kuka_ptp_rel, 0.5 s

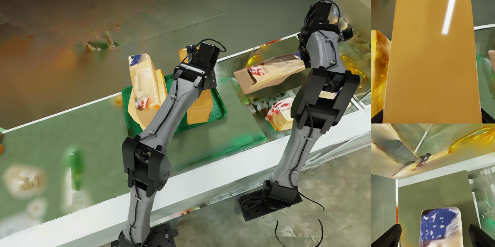R joints -34 127 116 -41 22 63, 439 -601 145, 25 -62 -74, -91 12 -40, 91. L joints -43 132 132 -56 -20 -30, 456 -122 167, 61 -10 -79, -15 -99 1, 84. Camera 3 2 770, 44 -5 -90, -30 -95 -9

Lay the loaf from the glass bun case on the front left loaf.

R: GRIP(92.0)
L: PTP_REL {A1 0.93, A2 4.12, A3 -0.84, A4 1.03, A5 1.34, A6 -1.03}
L: GRIP(43.4)
